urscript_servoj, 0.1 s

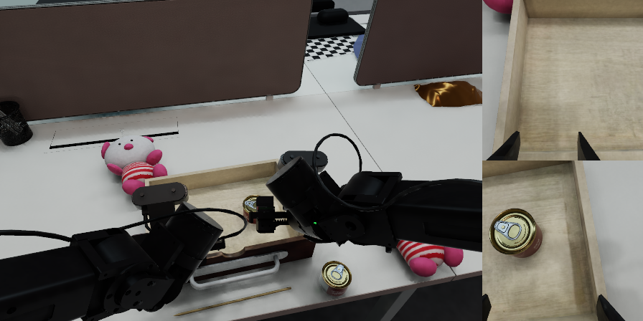R joints 42 85 54 -25 26 41, 315 -108 110, 65 5 -76, -6 -99 -11, 70. L joints -53 80 49 -24 -40 -42, 285 106 112, 73 2 -69, 2 -100 -1, 37. Camera -38 35 598, 72 -11 -69, -15 -99 0
servoj([0.7250, 1.4755, 0.9479, -0.4355, 0.4474, 0.7112]) # right
rq_move(51) # right
servoj([-0.9239, 1.3990, 0.8504, -0.4238, -0.6966, -0.7346]) # left
rq_move(146) # left

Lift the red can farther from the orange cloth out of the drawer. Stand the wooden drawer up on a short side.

servoj([0.7970, 1.5697, 1.0351, -0.4539, 0.5881, 0.7864]) # right
rq_move(50) # right
servoj([-0.8779, 1.3497, 0.7785, -0.3349, -0.7055, -0.6822]) # left
rq_move(148) # left
